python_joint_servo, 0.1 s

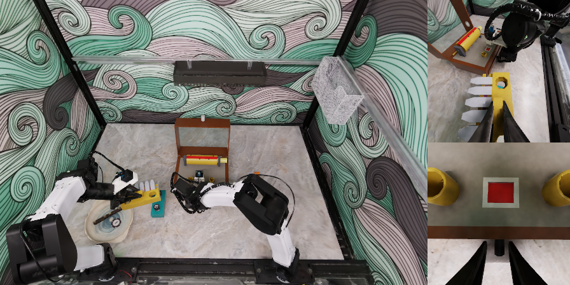R joints 59 114 68 -27 25 56, 273 1 22, 50 0 -86, -1 -100 0, 34. L joints 16 73 46 -60 54 86, 223 221 156, 24 -79 -57, -96 -29 1, 14. Camera -172 -52 900, 66 0 -75, 0 -100 1
right.servo_j([1.026, 1.983, 1.179, -0.475, 0.436, 0.971])
right.gripper.move(0.034)
left.servo_j([0.276, 1.280, 0.800, -1.056, 0.950, 1.508])
left.gripper.move(0.014)

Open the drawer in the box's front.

right.servo_j([1.026, 1.983, 1.179, -0.475, 0.434, 0.971])
right.gripper.move(0.032)
left.gripper.move(0.000)
